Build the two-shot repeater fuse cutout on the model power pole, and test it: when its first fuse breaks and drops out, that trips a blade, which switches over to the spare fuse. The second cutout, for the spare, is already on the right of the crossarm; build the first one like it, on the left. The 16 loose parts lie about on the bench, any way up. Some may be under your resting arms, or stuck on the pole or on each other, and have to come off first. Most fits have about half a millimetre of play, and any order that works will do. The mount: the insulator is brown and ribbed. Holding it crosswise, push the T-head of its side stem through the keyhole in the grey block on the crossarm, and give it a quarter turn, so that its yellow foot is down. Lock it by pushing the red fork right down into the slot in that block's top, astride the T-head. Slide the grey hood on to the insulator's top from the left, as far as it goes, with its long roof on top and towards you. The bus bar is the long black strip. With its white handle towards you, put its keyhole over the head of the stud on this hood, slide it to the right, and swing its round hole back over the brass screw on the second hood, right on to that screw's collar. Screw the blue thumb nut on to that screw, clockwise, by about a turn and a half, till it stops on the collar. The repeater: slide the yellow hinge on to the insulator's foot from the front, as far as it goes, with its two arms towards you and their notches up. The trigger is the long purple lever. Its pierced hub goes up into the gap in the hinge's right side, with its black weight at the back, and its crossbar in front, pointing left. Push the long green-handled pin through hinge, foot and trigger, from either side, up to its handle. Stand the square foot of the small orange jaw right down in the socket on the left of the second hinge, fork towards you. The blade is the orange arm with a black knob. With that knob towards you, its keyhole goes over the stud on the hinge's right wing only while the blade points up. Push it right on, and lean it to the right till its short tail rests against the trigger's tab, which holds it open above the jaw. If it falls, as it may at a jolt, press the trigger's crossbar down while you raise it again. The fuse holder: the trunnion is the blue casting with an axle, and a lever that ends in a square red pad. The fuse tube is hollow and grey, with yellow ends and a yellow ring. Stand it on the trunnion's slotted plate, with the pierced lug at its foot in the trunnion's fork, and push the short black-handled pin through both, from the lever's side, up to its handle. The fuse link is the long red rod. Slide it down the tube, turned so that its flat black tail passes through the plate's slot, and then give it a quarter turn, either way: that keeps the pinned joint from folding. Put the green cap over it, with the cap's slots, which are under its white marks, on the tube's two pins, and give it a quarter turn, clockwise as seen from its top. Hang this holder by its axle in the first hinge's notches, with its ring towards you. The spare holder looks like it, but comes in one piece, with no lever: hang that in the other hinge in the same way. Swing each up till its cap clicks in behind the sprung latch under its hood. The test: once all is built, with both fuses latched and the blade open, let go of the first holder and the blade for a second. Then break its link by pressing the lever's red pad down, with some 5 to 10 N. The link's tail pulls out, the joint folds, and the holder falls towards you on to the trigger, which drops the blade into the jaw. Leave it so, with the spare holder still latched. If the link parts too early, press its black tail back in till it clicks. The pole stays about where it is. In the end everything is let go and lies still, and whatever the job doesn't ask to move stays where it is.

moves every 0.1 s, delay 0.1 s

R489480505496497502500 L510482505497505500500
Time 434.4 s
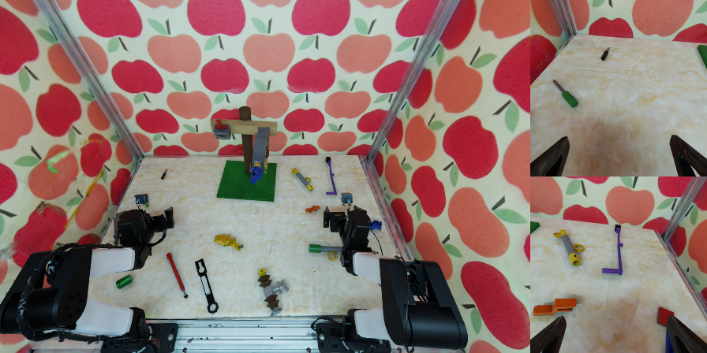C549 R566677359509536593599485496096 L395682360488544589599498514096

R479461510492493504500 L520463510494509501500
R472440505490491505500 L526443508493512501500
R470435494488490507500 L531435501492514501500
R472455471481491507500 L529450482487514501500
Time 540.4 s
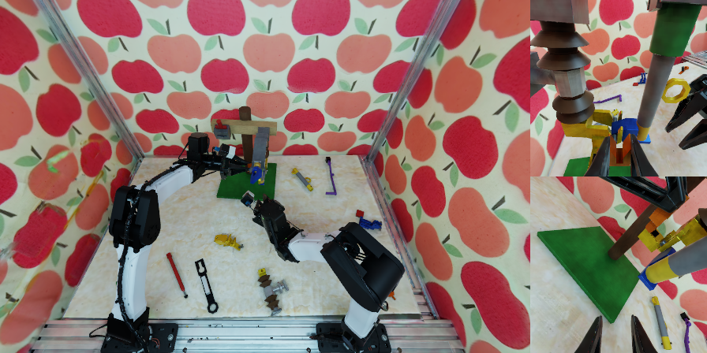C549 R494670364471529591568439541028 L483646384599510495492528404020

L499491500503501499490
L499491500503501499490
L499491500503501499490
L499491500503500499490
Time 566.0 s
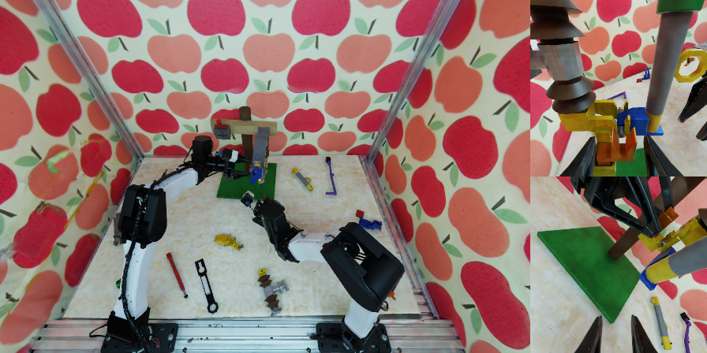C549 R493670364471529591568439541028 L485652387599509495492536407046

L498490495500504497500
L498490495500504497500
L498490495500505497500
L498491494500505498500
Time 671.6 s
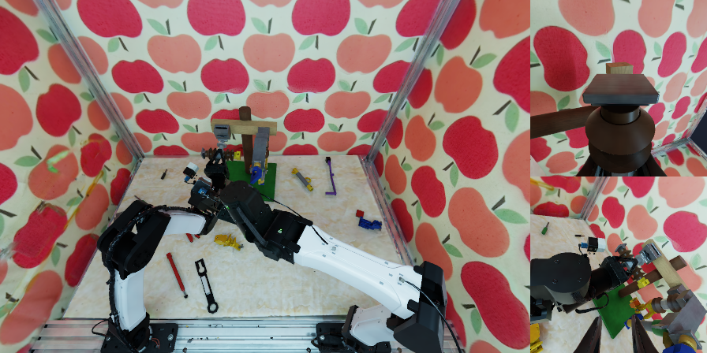C549 R470618339451532581555440557029 L457635391506467594498406467028

L500492505
L502492504
L502492504
L502494503
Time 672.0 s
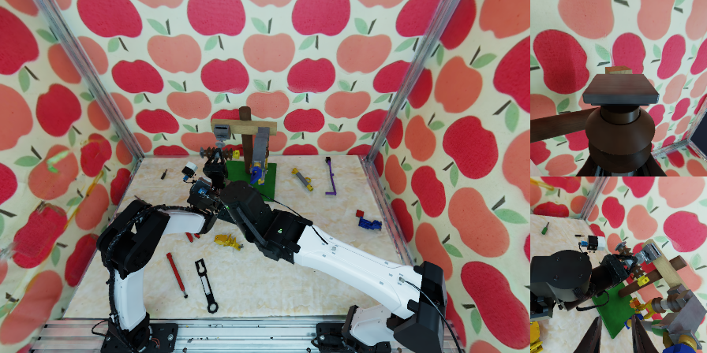C549 R470618339451532581555440557029 L457634391505467594497406467028

L502497502
L502500501
hold
hold
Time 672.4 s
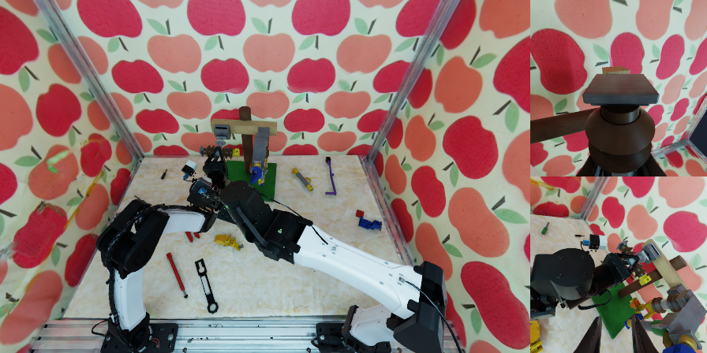C549 R470618339451532581555440557029 L457633392505466594497406466028

L501499501
L501499500
L501499500
hold
L501499501
L501498501
L501498502
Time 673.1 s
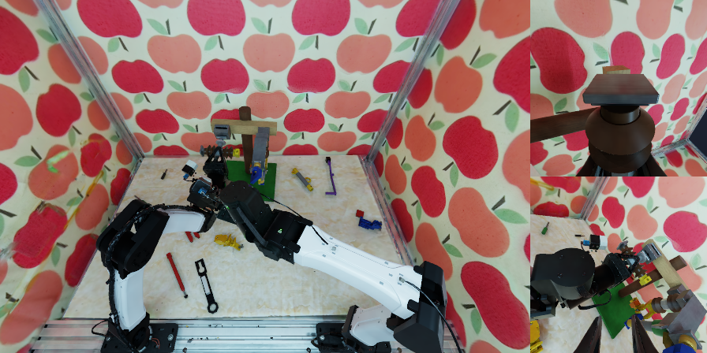C549 R470618339451532581555440557029 L457633392506466594497406467028

L501498502
L501498502
L501499503
L501499504
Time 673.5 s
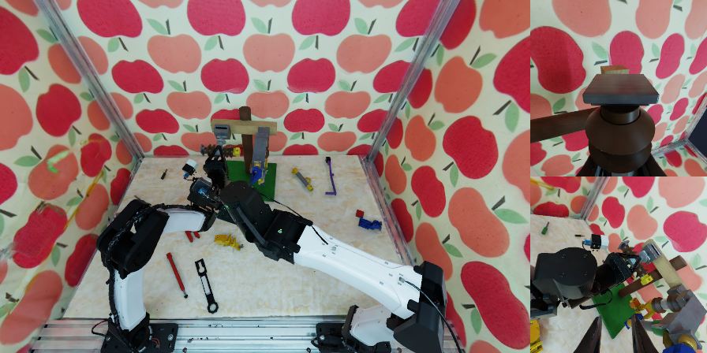C549 R470618339451532581555440557029 L458632393506466594497406466028

L500498505
L501498505
L501499503
hold
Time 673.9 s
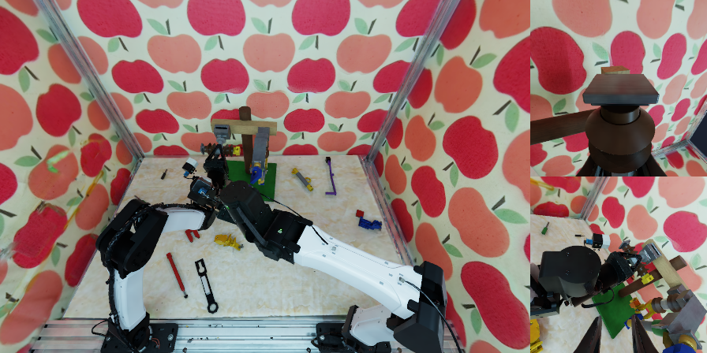C549 R470618339451532581555440557029 L458632394506467594497406467028

hold
hold
L501499503
L501498506
L501498508
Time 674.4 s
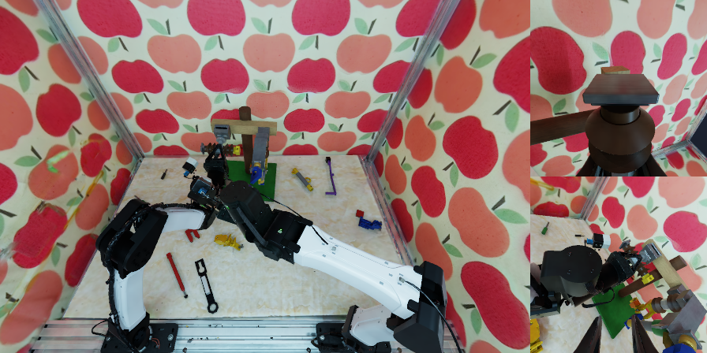C549 R470618339451532581555440558029 L458632394506468594497405468028

L501498509
L501498509
L501498509
L501499507
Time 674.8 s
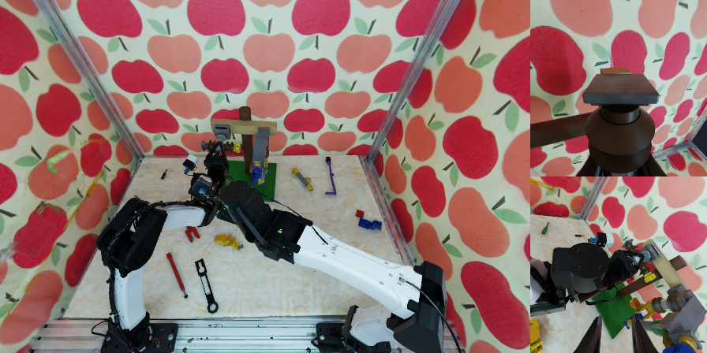C549 R470618339451532581555440558029 L458631397506468595497405468028

L500500504
L500500502
hold
hold
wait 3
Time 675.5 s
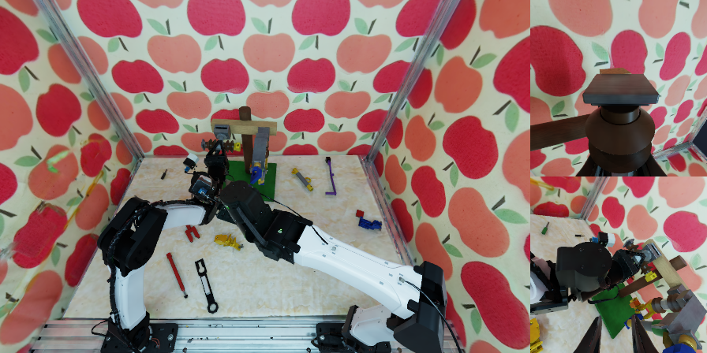C549 R470618339451532581555440558029 L458631397506468594497405468028

hold
hold
hold
hold
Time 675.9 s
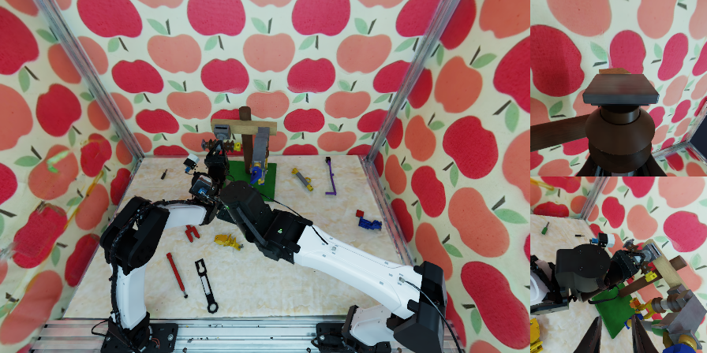C549 R470618339451532581555440558029 L458631398506466594496406466028

hold
L500500501500497508490
L500500501501495515490
L500501501501492521490
L500501501501491525490
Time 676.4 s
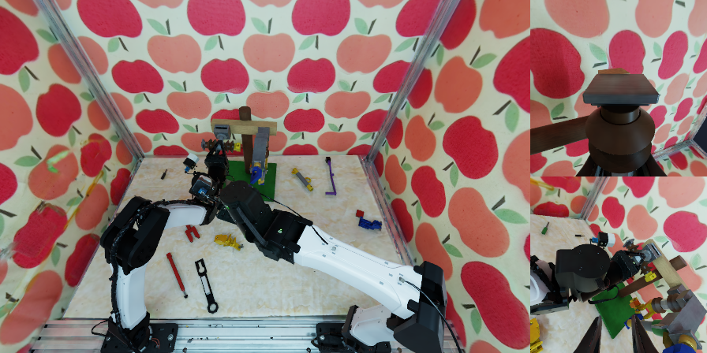C549 R470618339451532581555440558029 L458631398506466594504406466028

L501501501501490527490
L502501500501490528490
L502501500501490528490
L502501500501489528490
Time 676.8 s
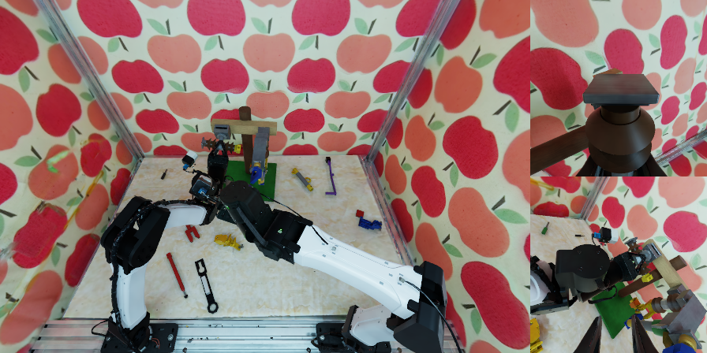C549 R470618339451532581555440558029 L458631398506466594525410465028

L502501500501492521490
L502501500500495515490
L502501500500497509490
L502501500499498506490
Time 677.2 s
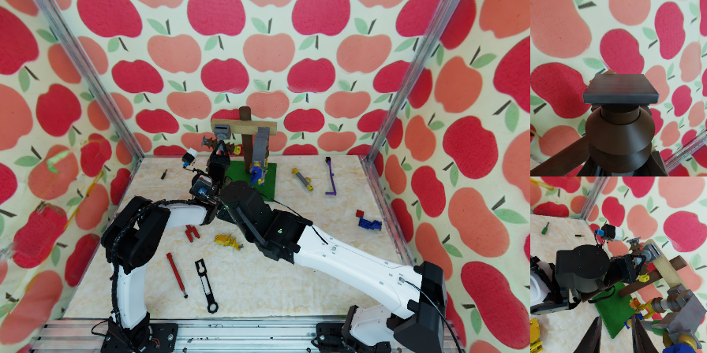C549 R470618339451532581555440558029 L458631398506466594543416466028

L502501500499498505490
L502501500499499504490
L502501500499499504490
L502501500499499503490
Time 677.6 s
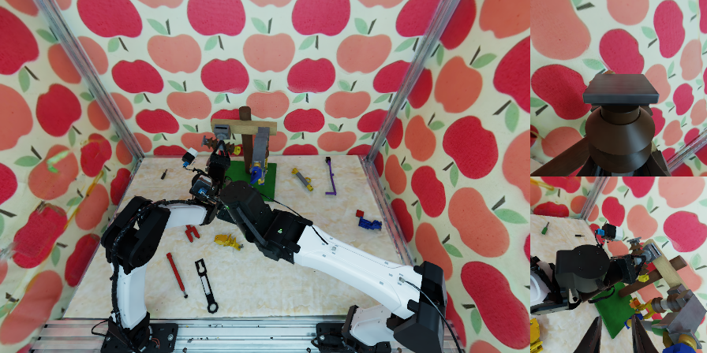C549 R470618339451532581555440558029 L458631398506466594544417467028

L502501500499499503490
L502501500499499503490
L502501500499499503490
L502501500499499503490
L502501500499499503490
L501501501500496510490
L499501501501494517490
L500501501502492523490
L500501501503491526490
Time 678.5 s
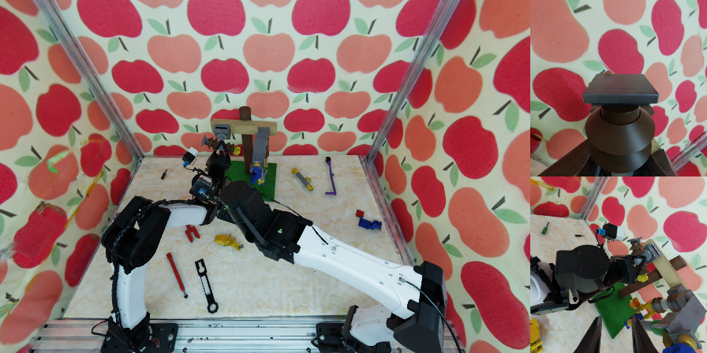C549 R470618339451532581555440558029 L458631398506465594553422467028

L500501501502490528490
L500500501502490528490
L500501501502489529490
L500501501502489529490
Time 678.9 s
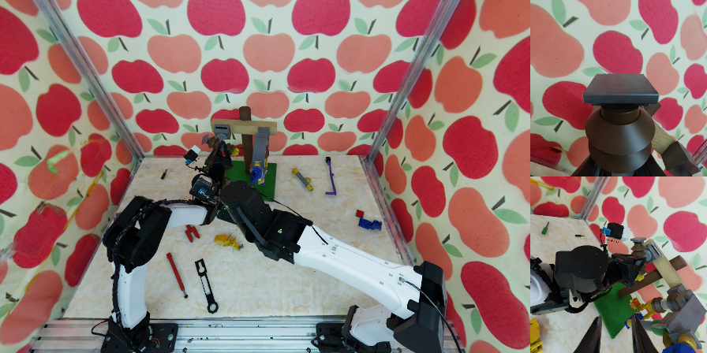C549 R470618339451532581555440558029 L458631398506464593570435470028

L499501501502489529490
L499501501502489529490
L499501501501489529490
L499501501501489529490
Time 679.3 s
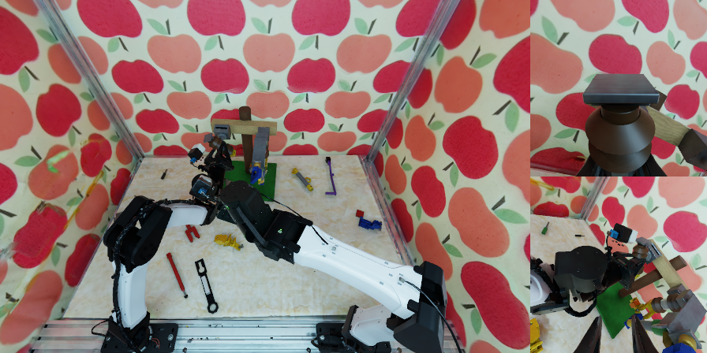C549 R470618339451532581555440558029 L458631398507464593588457477028

L499501501501489529490
L499501501501489529490
L499501501501489529490
L499501501501489529490
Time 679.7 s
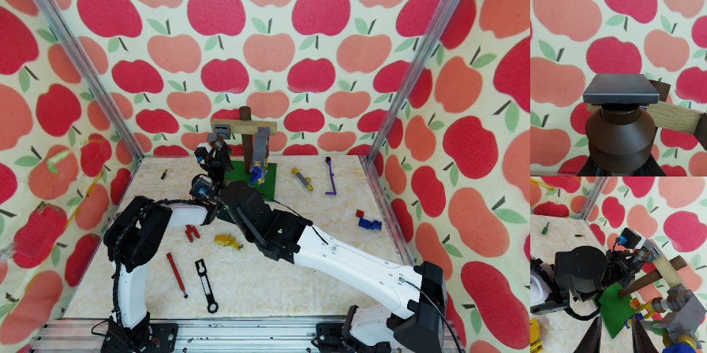C549 R470618339451532581555440558029 L458631398507464593596477484028

L499500501501492522490
L499501501500495516490
L499501501500497510490
L499500501500498507490
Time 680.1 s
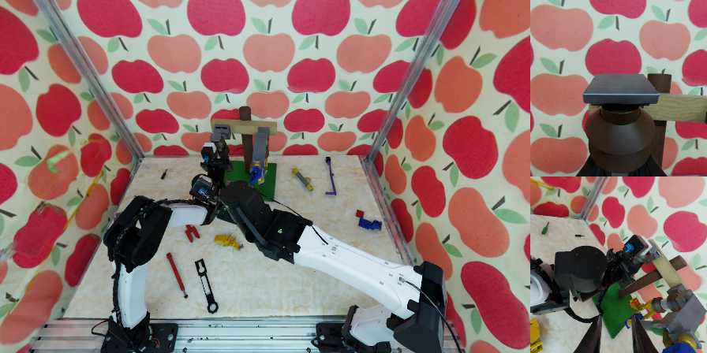C549 R470618339451532581555440558029 L458631398507464593599495491028

L499501501500499506490
L499501501499499505490
L499501501499499504490
L499500500500500501490
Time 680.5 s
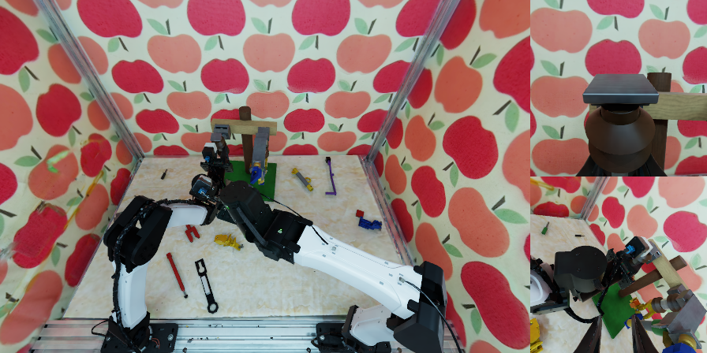C549 R470618339451532581555440558029 L458631398507464593600497492028

L500500500500501498490
L500500500500501498527
L500500500500501498527
L500501500500500499523
L500511499497500501500
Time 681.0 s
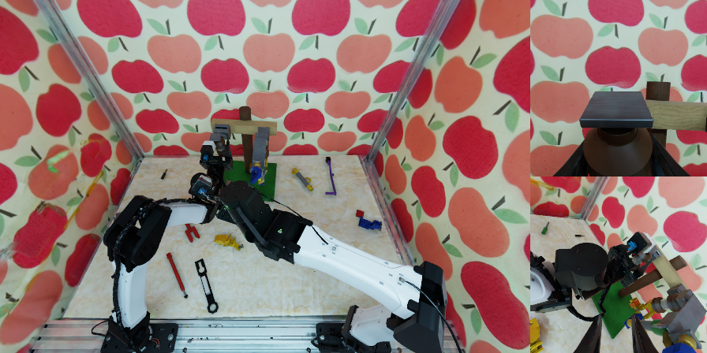C549 R470618339451532581555440558029 L457625398506457590599494490054

L502523501492499503500
L502528502490499504500
L502529503489499504500
L502529503489499504500
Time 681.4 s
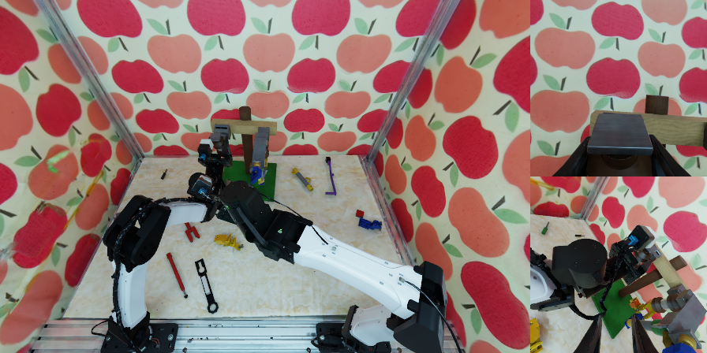C549 R470618339451532581555440558029 L457624397506455589599493489054

L502529503489499504500
L502529503489499504500
L502529503489499504500
L502529503490499504500
L502524503491499503500
L501515502494499502500
L501511501495499501500
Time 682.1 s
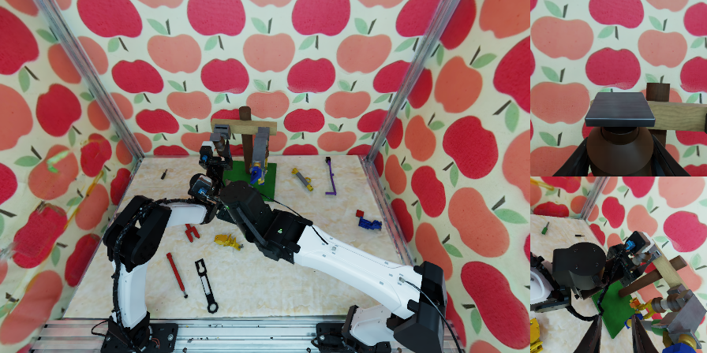C549 R470618339451532581555440558029 L457628398507460591599495490054

L501510501496499501500
L501510501496499501500
L500509501497499501500
L500509500497499501500
L500509500497499501500
L501509500497499501500
L501509500497499501500
L501509500497499501500
L500509500497499501500
L500509500497499501500
L500508501497499501500
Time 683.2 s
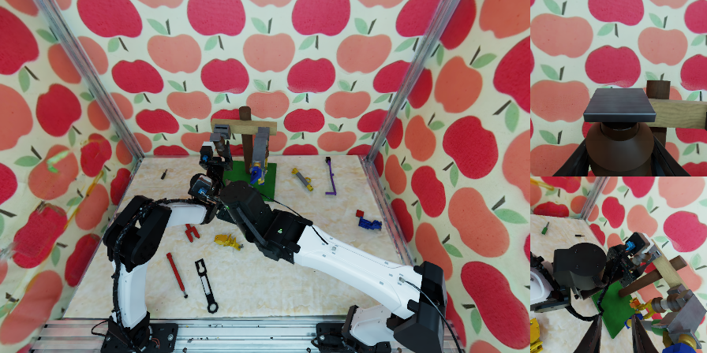C549 R470618339451532581555440558029 L457629398508461592599495490054

L500507501497499501500
L500507501497498500500
L500506501497499500500
L499506501
L499506501
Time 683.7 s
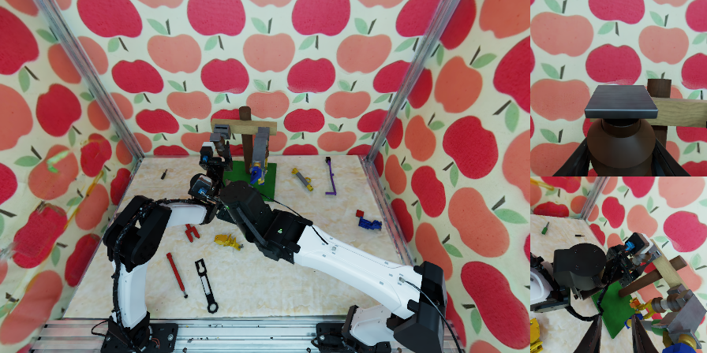C549 R470618339451532581555440558029 L457630398507462592599495490054

L500506501
L500505500
L500505500
L500505500
L500505500
L500505500
L499504501
L500502500
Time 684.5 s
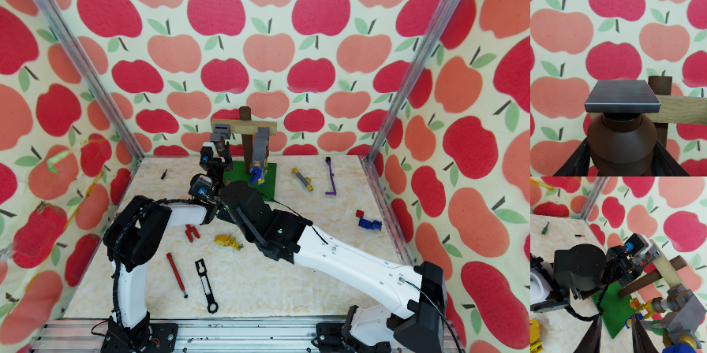C549 R470618339451532581555440558029 L457631398507463593599495491054

hold
hold
hold
L501504488
L502508476
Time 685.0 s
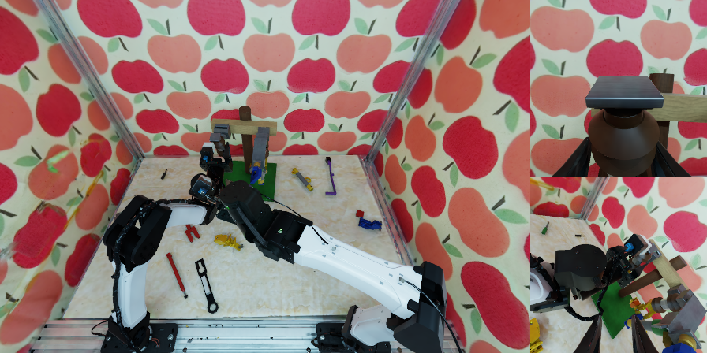C549 R470618339451532581555440558029 L457632398507464593599495491054

L499508468
L496499464504500498500
L480491470503499494486
L466489476501499491486
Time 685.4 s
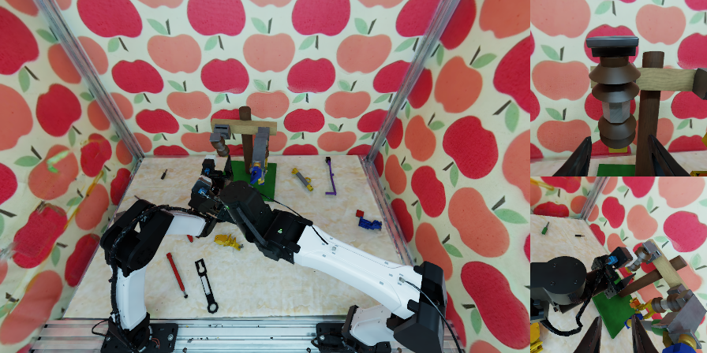C549 R470618339451532581555440558029 L457641388509471595599497490048

L460489482499499489492
L458499489494499488500
L461512494488500489500
L475517498488502491500
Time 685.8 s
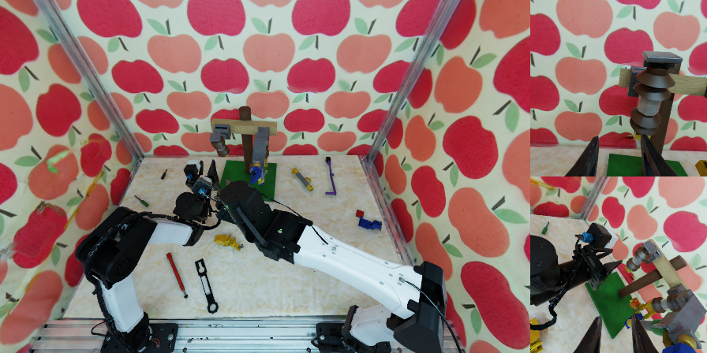C549 R470618339451532581555440558029 L445640383503474597599487493040

L486526509483503495500
L495533519480504497500
L499529518483504499500
L500528521482504499500
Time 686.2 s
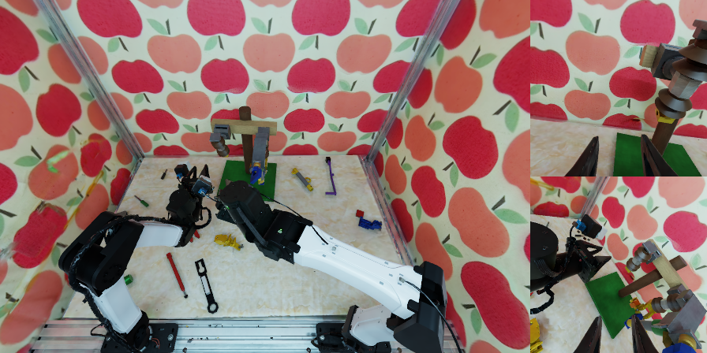C549 R470618339451532581555440558029 L438649385502493600598481497040

L501531524480504499500
L501524520484503500500
L498531519481503500500
L497542518476503500500
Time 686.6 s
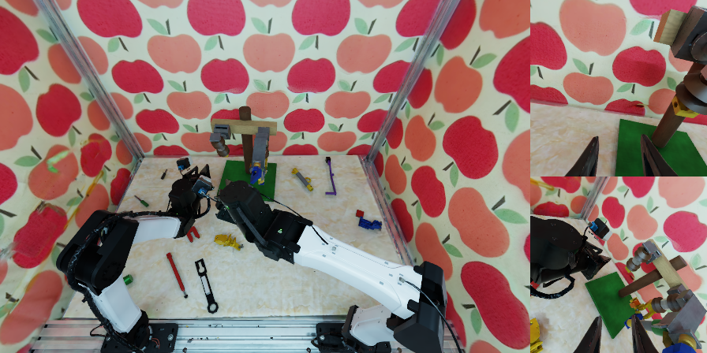C549 R470618339451532581555440558029 L438654390503508600598480499040

L495547519472502499500
L493551517470501499500
L492553509469501499500
L491555504468500498500
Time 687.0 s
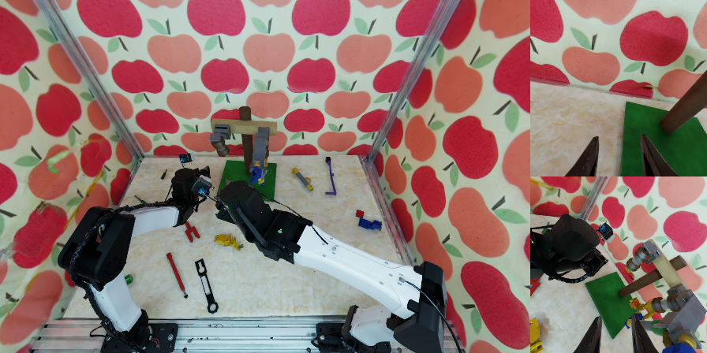C549 R470618339451532581555440558029 L435664396503532595598479504040

L489552498468500497500
L488548495468499497500
L488545490468498496500
L488542486468497496500
